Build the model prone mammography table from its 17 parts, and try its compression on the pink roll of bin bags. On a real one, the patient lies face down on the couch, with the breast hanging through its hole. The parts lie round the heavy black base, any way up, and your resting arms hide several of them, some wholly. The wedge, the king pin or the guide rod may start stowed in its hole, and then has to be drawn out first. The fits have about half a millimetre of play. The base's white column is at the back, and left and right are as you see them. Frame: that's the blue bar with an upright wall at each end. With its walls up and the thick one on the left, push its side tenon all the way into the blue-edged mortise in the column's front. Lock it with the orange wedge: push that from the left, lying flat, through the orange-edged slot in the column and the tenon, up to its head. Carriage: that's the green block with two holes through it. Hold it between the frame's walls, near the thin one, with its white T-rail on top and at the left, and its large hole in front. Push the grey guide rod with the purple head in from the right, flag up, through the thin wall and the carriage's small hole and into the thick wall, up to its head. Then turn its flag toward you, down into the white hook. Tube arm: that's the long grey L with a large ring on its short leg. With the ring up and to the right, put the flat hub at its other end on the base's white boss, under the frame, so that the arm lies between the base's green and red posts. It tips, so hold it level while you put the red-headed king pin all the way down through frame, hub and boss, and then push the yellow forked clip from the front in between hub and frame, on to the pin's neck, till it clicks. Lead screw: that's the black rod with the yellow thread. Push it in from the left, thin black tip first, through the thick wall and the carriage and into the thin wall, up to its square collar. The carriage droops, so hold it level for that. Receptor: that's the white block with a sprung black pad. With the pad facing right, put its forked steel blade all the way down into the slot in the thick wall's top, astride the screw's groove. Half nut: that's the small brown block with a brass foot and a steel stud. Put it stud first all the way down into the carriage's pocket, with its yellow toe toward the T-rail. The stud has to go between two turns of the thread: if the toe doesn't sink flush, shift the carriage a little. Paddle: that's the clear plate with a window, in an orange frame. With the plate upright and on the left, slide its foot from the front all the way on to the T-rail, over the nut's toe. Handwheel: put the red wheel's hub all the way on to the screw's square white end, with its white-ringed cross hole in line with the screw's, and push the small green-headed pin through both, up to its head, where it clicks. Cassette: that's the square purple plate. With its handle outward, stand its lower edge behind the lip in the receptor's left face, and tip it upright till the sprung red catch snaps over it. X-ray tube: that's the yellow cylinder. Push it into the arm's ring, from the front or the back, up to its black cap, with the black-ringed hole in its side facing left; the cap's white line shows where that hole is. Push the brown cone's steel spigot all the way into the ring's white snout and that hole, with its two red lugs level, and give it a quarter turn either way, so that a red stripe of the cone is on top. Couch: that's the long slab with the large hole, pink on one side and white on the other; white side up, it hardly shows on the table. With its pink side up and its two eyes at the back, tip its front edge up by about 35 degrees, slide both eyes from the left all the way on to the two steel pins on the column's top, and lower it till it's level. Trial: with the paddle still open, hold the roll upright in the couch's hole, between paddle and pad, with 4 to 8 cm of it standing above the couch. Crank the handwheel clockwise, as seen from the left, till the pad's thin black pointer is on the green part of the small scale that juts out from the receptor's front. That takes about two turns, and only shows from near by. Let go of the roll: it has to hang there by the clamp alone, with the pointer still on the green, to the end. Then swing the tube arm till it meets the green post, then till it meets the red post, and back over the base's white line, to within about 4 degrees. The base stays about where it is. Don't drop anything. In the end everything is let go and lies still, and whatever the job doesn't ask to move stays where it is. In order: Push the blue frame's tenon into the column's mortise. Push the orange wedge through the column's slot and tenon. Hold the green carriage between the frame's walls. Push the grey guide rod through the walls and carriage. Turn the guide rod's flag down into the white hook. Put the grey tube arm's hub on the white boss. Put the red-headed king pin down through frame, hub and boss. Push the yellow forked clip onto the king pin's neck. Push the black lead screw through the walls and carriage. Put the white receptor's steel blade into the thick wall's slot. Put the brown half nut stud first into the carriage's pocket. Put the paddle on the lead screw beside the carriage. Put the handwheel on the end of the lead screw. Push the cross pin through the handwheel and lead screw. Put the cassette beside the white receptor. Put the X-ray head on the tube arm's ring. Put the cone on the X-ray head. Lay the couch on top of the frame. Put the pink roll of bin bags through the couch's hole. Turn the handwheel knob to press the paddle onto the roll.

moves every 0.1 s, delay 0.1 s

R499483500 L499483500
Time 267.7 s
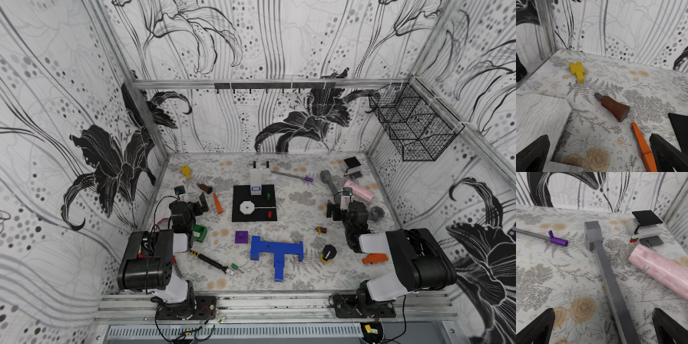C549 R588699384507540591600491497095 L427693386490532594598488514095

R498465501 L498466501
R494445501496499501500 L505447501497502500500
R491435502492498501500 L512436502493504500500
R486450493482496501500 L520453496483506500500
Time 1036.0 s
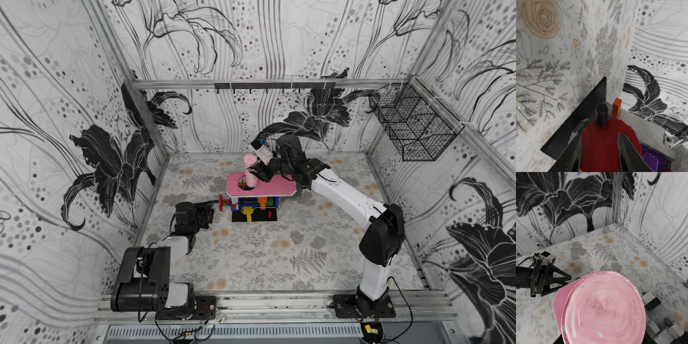C549 R491645389421545542549504587040 L450697377532548582500413550033

R497480495504499504490
R498482496503500504490
R498487498502500503490
R499493499
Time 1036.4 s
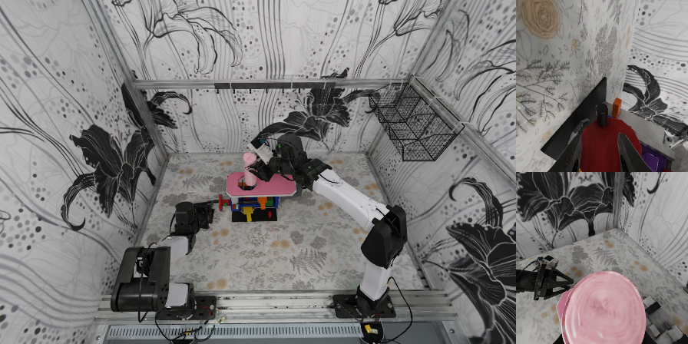C549 R490642388420542542548504588040 L450697377532548582501413550033

R499498500
hold
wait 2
R501504500499499500490 L503504509
R502507500498499500490 L507508517
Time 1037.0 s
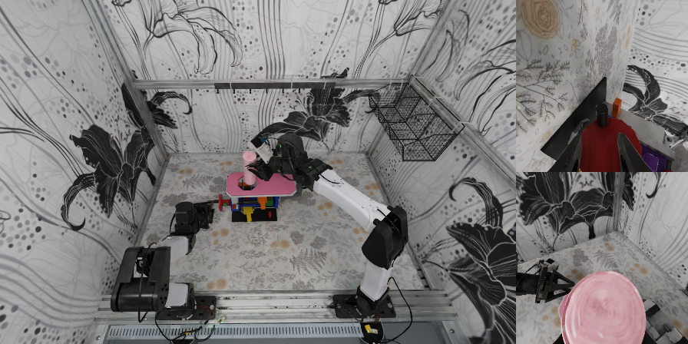C549 R490640388419540543548504588040 L450697377532548582501413550033

R502511499497498500490 L509510522
R502516498496497500490 L507507522502498499500
R502520498496497500490 L504502520504497498500
R502521499497498500490 L502499519504497498500
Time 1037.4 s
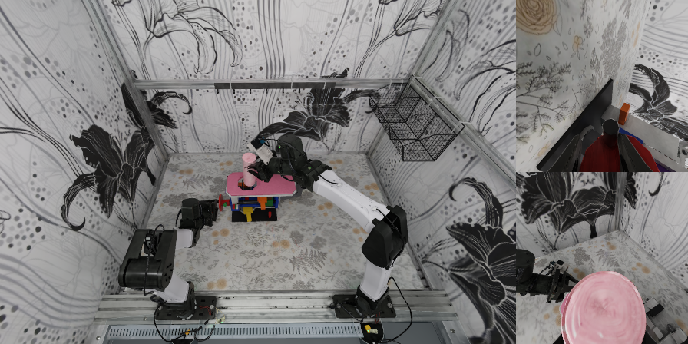C549 R490642387418541541547505588040 L454702383533550580502415553033

R502521500 L501498513503497499500
R502519501 L500496508503497499500
R501519501 L499496504502498499500
R500519500 L498497502
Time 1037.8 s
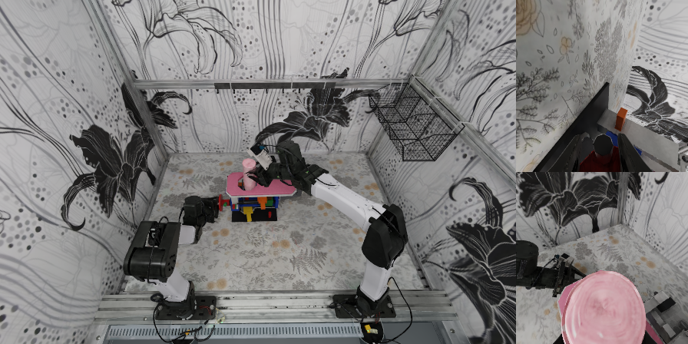C549 R490649386418543539546507589040 L455702386533549581502414551033

R501518500 L498499502
R502516501 L499499501
R501513501 L499499501
R501507501 L498499501
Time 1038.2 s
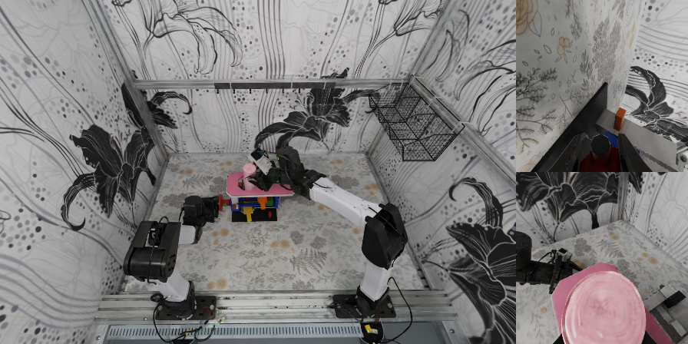C549 R490656386418543539546507588040 L454702387533548581501414550033

R501507501
R501508501
R502512500
R502514500
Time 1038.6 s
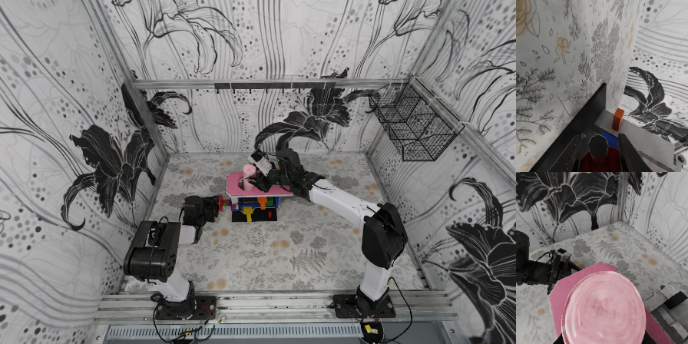C549 R489657387418541540546507589040 L454702387532548582500414550033

R502515500
R501511500 L500501500500500500466
R501509501 L500501500500500500466
R501507501 L500501500500500500486
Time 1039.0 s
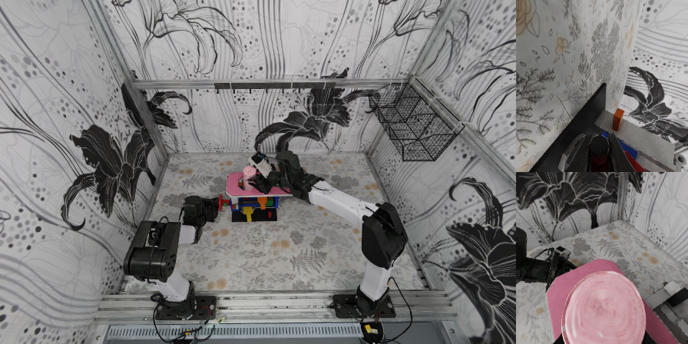C549 R490659387418541540546506589040 L454702387532547582500413550014

R502508500 L500501499500500500486
R502508500 L500501499500500500486
R502509500
R502508500
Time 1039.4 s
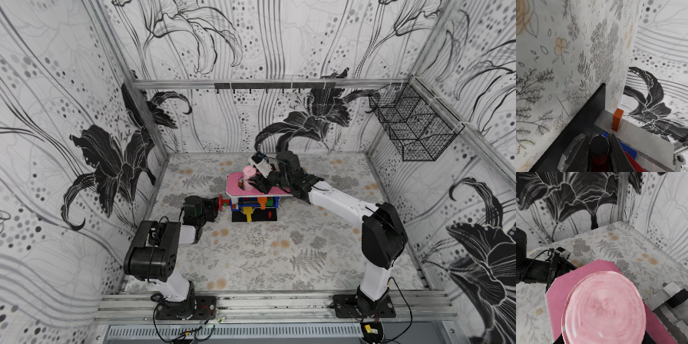C549 R490659387418541540546506589040 L454701387532547582500413550014

R501506501
R501504501 L500502499
R500503501 L500502499
R500503500 L500502499
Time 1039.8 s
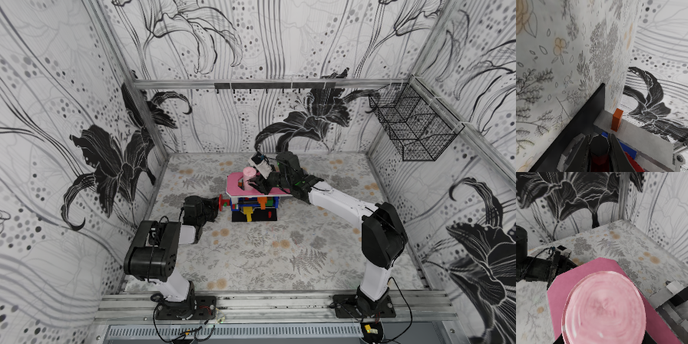C549 R489660386418541539545507589040 L454701387532547582500413550014

R500504500 L500502499
R500503501 L500502499
R500503501 L500501499
R500503500
R500503500
R500503500
R500503501
R500503501
R500501501 L499497502
R500500501 L499492505
L499488506
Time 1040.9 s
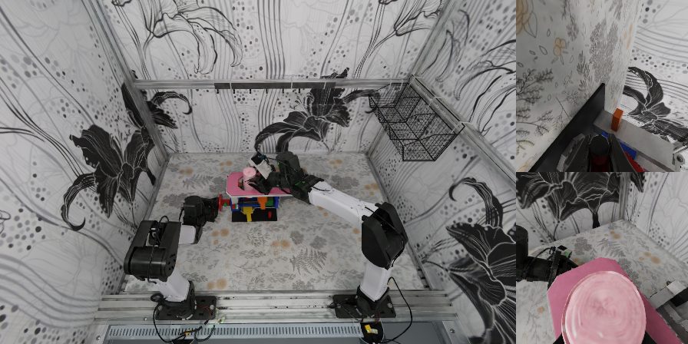C549 R489660386417541539545507589040 L454701387532547582500413550014

L500483508
L501478507
L501474507503500500490
L502472505504500500490
